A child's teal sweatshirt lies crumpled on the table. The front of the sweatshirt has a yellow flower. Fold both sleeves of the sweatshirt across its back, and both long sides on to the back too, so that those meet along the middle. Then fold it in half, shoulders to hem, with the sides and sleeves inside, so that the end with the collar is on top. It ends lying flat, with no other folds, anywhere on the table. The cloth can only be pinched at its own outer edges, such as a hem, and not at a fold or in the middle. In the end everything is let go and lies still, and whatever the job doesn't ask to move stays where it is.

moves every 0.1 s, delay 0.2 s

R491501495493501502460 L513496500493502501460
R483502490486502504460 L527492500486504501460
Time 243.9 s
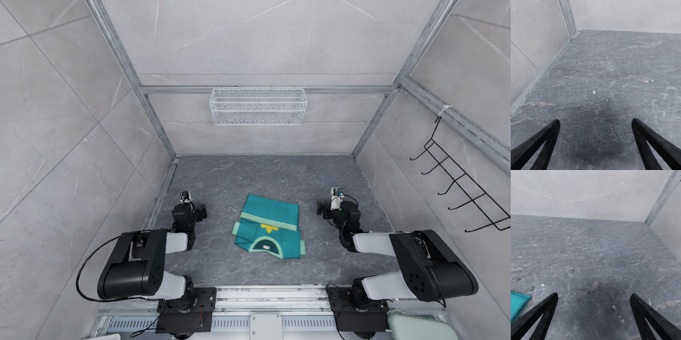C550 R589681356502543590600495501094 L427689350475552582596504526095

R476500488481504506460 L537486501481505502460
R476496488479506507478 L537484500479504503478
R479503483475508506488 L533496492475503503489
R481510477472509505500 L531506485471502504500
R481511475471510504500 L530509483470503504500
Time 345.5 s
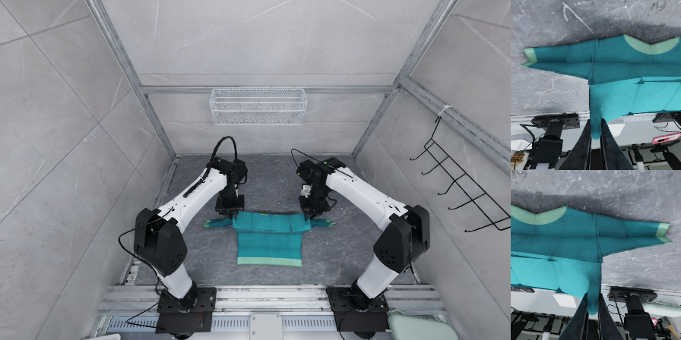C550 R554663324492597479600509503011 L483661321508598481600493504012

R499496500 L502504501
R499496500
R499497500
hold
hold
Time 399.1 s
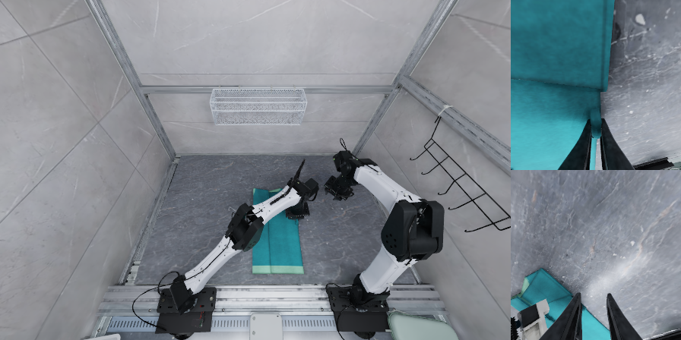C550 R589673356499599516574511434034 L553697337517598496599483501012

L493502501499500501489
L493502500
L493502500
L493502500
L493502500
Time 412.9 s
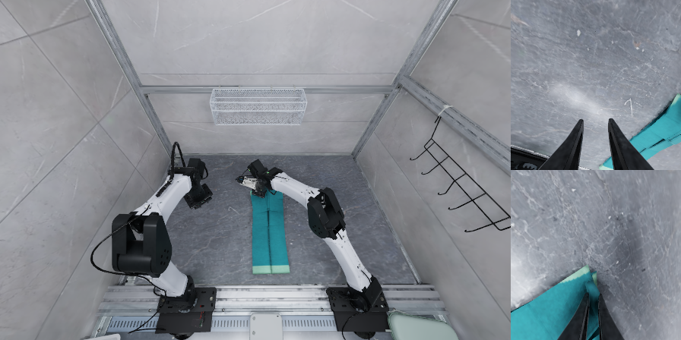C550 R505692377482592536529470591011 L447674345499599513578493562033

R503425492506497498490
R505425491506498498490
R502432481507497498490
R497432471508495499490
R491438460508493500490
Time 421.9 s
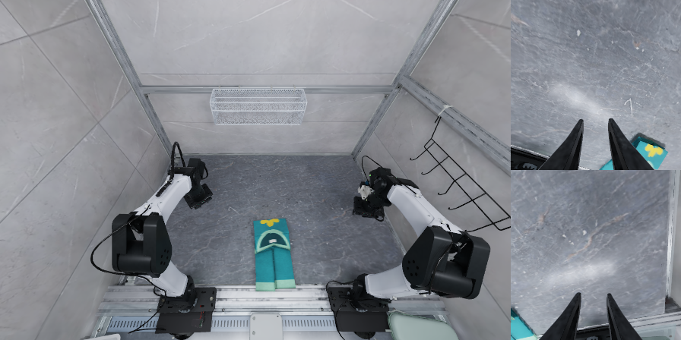C550 R613673334503599511597500477033 L447674345499599513578493562033

R504493511505501500500
R502495509504500500500
R501498506
R500500503
R500500502
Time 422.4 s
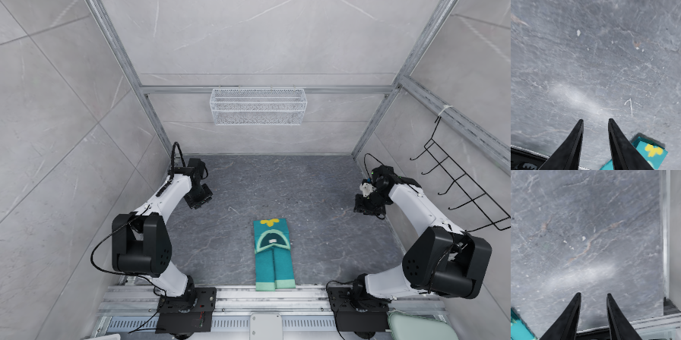C550 R614671336503599515597500476033 L447674345499599513578493562033

hold
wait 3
R486502495499493499500
R472503490498486498500
R472503489498486498500
R467504484497483497500
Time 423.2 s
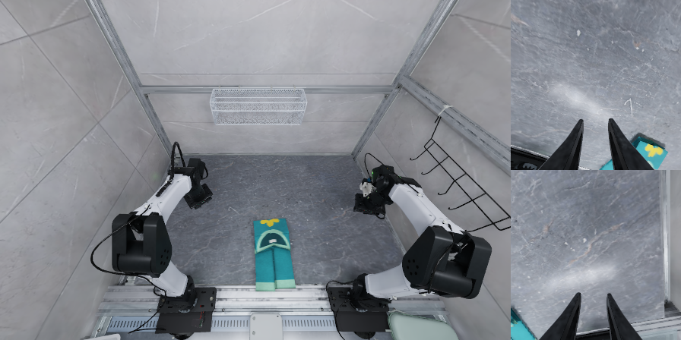C550 R612672337502599515598501479033 L447674345499599513578493562033

R466503481497482496500
R471503482497484497500
R470504480497482496500
R469504478496481496500
R476504480496485496500
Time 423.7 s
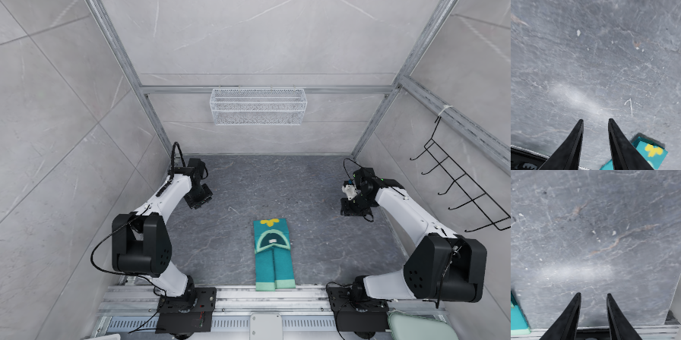C550 R599673334500599514600500499033 L447674345499599513578493562033

R473504480496483496500
R473505478496481495500
R467506475496477495500
R464506474496475495500
R466506475496476495500
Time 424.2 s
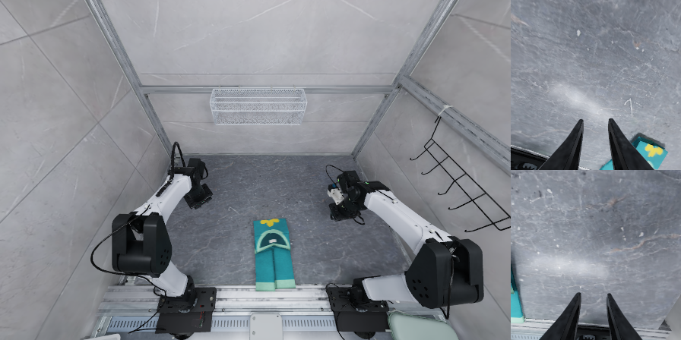C550 R584674330499599511597498526033 L447674345499599513578493562033

R467506475495476495500
R468507475495476495500
R468508475495476495500
R468509476495475494500
R468510477495475494500
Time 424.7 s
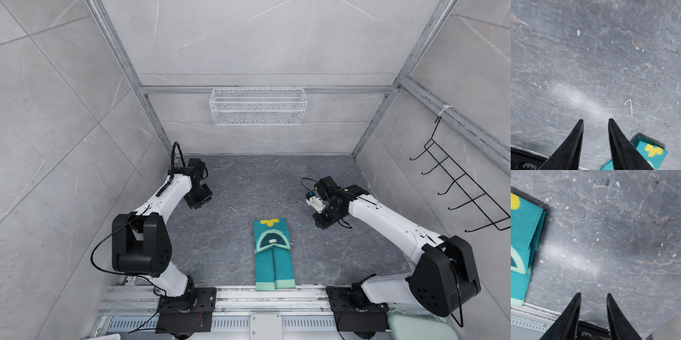C550 R569675324498600509585497552033 L447674345499599513578493562033

R467508479496475495500
R467506482497475496500
R465504483497475496500
R463504482497475497500
R476503486497482497500
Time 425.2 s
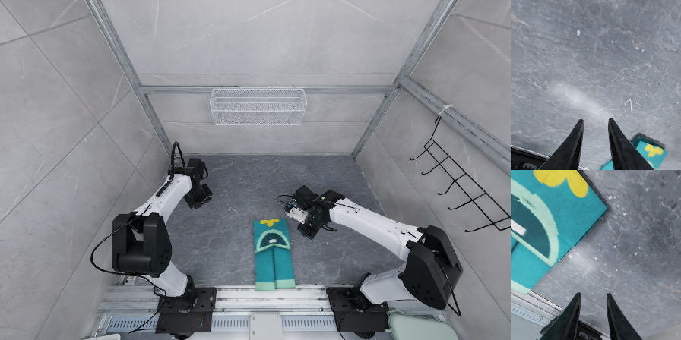C550 R551679316499600504561498579033 L447674345499599513578493562033

R479504486497484497500
R479503486497485497500
R476504484497484498500
R484503486497487498500
R489503488498490498500
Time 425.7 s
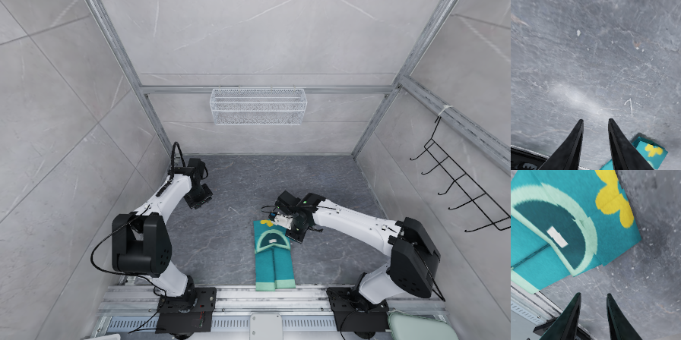C550 R539680313499600502542498591033 L447674345499599513578493562033

R490502490498491498500
R488502488498490498500
R490502488497491498500
R493502489497492498500
R494502490498493498500
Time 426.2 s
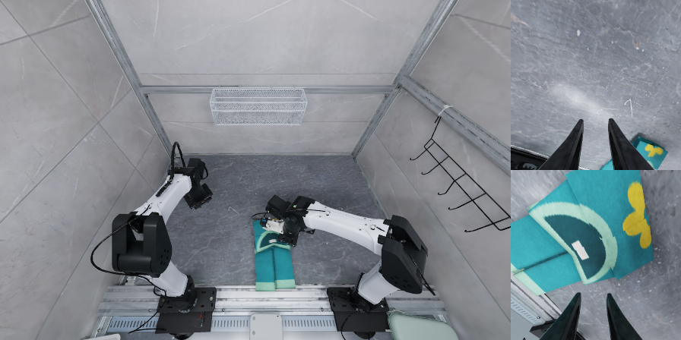C550 R533681311499600501533499594033 L447674345499599513578493562033

R494502490498493498500
R494502490498493497500
R495502490498493497500
R499502491498495497500
R502502492498496498500
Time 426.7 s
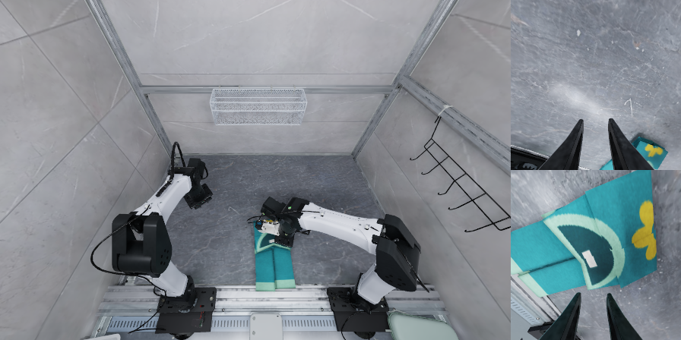C550 R529681310498600501528499596033 L447674345499599513578493562033

R503501493498497498500
R503501493498497498500
R503501493498498498500
R504501493498498498500
R503501494498498498500
